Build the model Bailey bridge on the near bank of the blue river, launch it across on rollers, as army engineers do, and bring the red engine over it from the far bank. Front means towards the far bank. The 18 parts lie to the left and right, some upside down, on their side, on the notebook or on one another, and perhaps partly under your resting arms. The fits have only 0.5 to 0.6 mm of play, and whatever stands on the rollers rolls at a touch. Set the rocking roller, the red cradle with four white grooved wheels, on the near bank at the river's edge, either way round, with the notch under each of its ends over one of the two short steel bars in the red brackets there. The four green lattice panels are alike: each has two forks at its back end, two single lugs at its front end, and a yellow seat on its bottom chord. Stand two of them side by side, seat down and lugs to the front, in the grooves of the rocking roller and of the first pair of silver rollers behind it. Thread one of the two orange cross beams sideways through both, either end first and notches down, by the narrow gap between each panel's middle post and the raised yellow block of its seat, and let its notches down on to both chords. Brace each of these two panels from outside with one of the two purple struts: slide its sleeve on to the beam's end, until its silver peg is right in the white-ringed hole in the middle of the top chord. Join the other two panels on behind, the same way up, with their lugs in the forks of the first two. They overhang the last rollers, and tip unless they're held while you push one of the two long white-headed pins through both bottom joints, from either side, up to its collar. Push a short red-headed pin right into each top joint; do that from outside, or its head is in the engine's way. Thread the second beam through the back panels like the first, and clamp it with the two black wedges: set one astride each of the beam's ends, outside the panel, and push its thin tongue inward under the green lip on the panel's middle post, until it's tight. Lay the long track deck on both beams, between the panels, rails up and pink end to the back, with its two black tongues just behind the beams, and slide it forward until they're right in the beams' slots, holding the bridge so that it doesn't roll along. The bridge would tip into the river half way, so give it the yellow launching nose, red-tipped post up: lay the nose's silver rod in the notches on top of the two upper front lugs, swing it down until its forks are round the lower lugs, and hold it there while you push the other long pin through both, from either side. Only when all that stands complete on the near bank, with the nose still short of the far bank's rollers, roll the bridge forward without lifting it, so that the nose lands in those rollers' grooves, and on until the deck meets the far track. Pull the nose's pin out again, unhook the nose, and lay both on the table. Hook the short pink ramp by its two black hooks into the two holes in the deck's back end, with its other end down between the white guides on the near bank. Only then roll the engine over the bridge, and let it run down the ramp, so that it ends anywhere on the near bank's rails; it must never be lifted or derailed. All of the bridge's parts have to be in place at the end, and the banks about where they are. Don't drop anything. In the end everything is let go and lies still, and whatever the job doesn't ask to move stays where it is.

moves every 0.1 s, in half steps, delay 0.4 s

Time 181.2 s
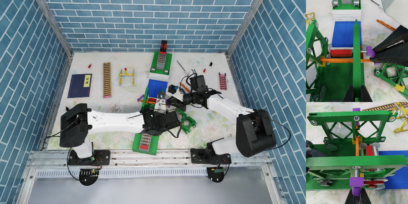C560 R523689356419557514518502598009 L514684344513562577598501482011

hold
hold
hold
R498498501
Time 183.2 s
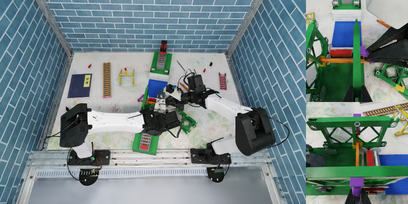C560 R520689356419556514518501598009 L514684344513562577598501483011

R496498501
R496498501
R498500501500500500492 L499500496
R503500500 L498500494501502502490
R502500499 L499500493
R499498498 L501500492
R499500496 L501500492
R499500493 L499500493
R499500493 L499500493
R499500493 L499500493
R499500493 L499500493
R499500493 L499500493
R500500494500500500520 L499500493
R499500496500500500520 L499500496
R500500497502500499516
L498500504
R503498500 L500500506
R503498500 L500502506
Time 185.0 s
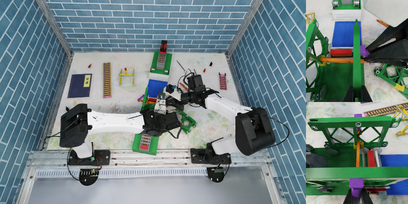C560 R520689356418556513517502599020 L514683343513562578598502482011

R503498500 L500502506
R502498499
R502498499 L501500502497500497518
L501500502497500497518
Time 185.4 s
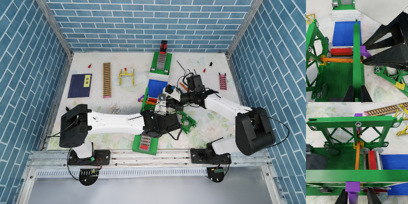C560 R520689356419557513517502599028 L514683342513561578598503481011

L500500500497500497515
L497502500
L496504498
L496504498
R504500499 L495504497
R506500498498500501500 L496502498
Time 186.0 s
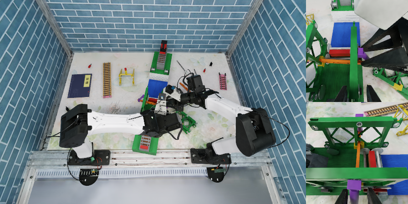C560 R520689355419557513517502599028 L515683343514561578598501482028

R513496494497500500500 L496502498
R518494490
R534486484493498498500 L496500498
R544478477492496499500 L496500498500500503500
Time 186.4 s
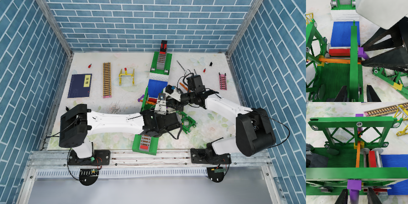C560 R520689355419557513517501599028 L515683342515562577598500481028

R554474477486498493540 L493494495
R557464477485502489540 L493488492501500504500
R551470474480506480540 L491474487
R549484468473510476525 L490462482501498504500
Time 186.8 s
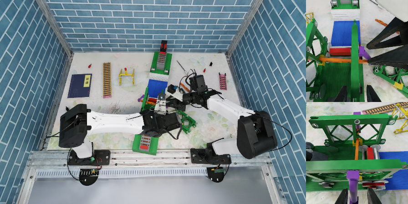C560 R523688355420558515519502598028 L514683342514562577598501481028

R546506462468514467515 L502442477503498497500
R549520462467518462500 L512426474503500492500
R551526464467520460500 L510442481503500492500
R550528467469522458500 L503462492505498496500
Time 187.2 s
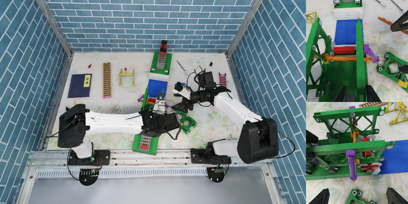C560 R532684354424563515524507597083 L512683342512563577598505481028

R550528469470524457500 L499482498
R549532468472524456500 L502490499
R549534468473524454500 L506488500
R549534471478524453500 L508486501505498496500
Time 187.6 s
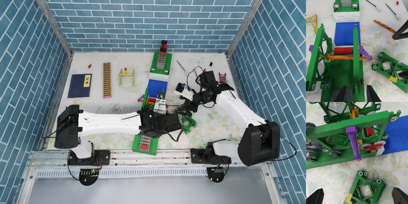C560 R538686350436576511534514593091 L513675338514563576598502480028

R547538472479524452500 L508488501505498496500
R547542472481524451500 L506492500
R546548473483524451500
R543552476485524455500
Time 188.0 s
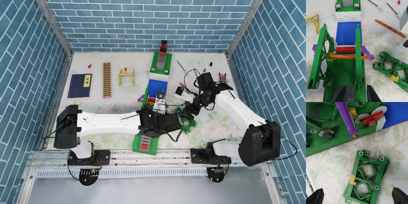C560 R545692346454589508547517587091 L512674338513564576598502481028

R538548477486520462500 L501504502
R531540484488516468500 L501504502
R525532486491512471500 L501504502
R519530486492508475500 L501504502
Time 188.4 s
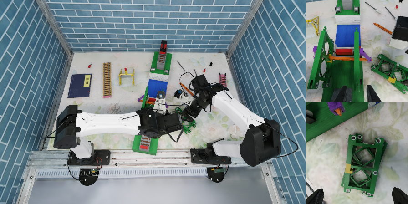C560 R549697343474596507558510581091 L513673338514562577598501482028

R519528486492508478500 L503504500
R518524487491506481500 L503504500
R515522487491504481500
R512522484491504484500
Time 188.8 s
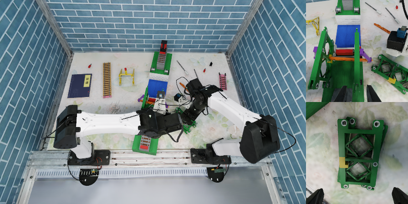C560 R552702341488599505564504576091 L513673338514562577598501482028

R511520485491502487500
R511514488492502488500
R509510489492500491500
R508508491493500492500
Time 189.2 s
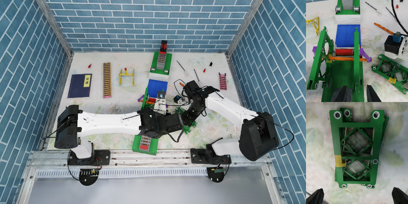C560 R554704341494600504567501575091 L513673338513562577598501482028

R508508491493500492500
R508508491493500492500
R508506491493498492500
R506504492495498497500
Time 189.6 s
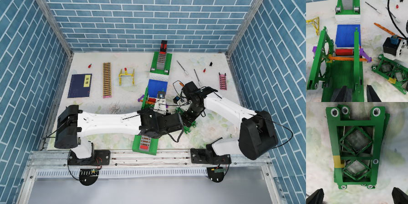C560 R554706340497600504568500574091 L513673338513562577598501482028

R505500493
R503498495
hold
hold
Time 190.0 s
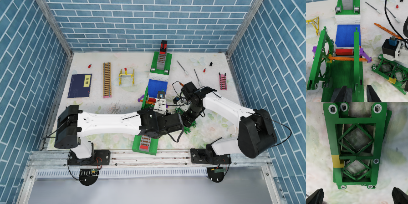C560 R554707340499600502568499574091 L513673338513562577598501482028

hold
hold
hold
R495506507501500502500
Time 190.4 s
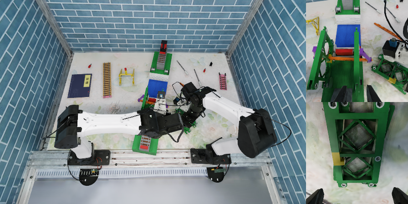C560 R555707339500600500568500574091 L513673338513562577598501482028

R494512511505500503500
R495526510
R497538508
R497532508
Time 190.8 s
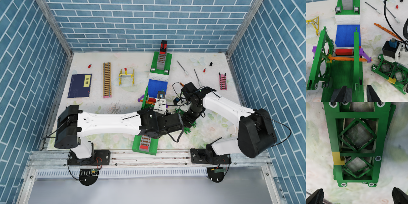C560 R555707339500600500567500574091 L513673338514562577598501482028

R495530510
R494526511504502502500
R495526507
R497526505
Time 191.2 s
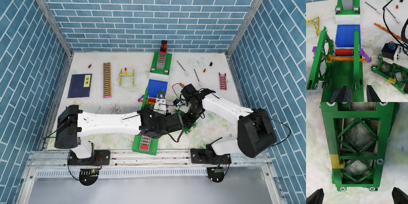C560 R555710338500600501567500574091 L513673338514562577598501482028

R498524507
R498520507
R497520505501502502500
R497518505
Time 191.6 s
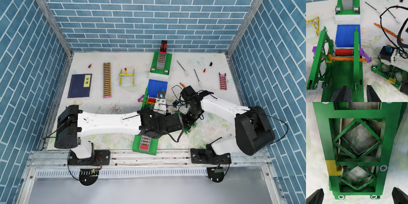C560 R555713339500600501567500574091 L513673338514562577598501482028

R498516504
R498514501500502500500
R498510501
R498510501
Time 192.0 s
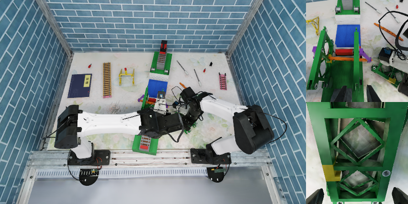C560 R555716339500600501567500574091 L513673338514562577598501482028

R500508503
R500508503
R500508500
R498508501
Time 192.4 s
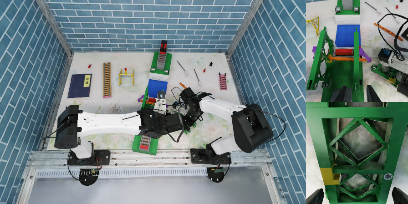C560 R555717339500600501567500574091 L513673338514562577598501482028

R498506501
R500504503
hold
hold
hold
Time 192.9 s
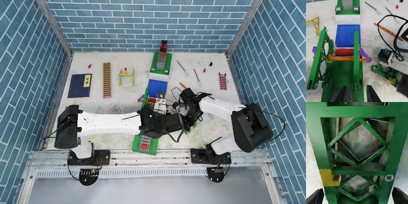C560 R555718339500600501567500574091 L513673338514562577598501482028

hold
R502500499500500500460
R502500499500500500460
R499500498500500500460
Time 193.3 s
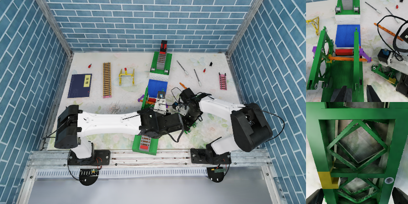C560 R555718339500600501567499574092 L513673338514562577598501482028

R499498498500500500460
R500498500500500500460
hold
hold
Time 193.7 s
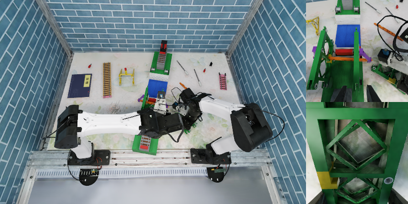C560 R555718339500600501567499574078 L513673338514562577598501482028

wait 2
R503488495496500498490 L493498495491504505505
R507478486495500497490 L486496493482506510505
R506456492496496498490 L482478489471512512500
R504436499500494503490 L479462489462516512500
R504428526512484511490 L475450493455522510500
R507430544522472516490 L472446492451526508500
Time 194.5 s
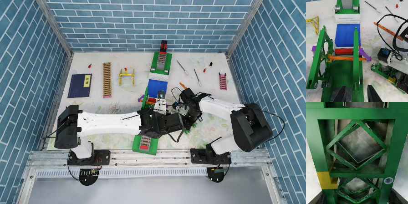C560 R555718339500600501567500574078 L514673337514563576598501481031

R514444546524462516490 L471446494450532504500
R513450545527452516490 L472444492451536498500
R506452543531448518490 L474444491454540493500
R498450544534444518490 L478442490455542489500
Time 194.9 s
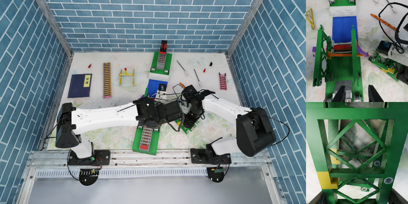C560 R556711340498600502566500575078 L513667338517575564597499476033

R492450542537442518490 L484442490459546483500
R487452540539442517490 L491444492462548478500
R482452540543444516490 L500458494466548474500
R480454538543444516490 L511466498471548470500
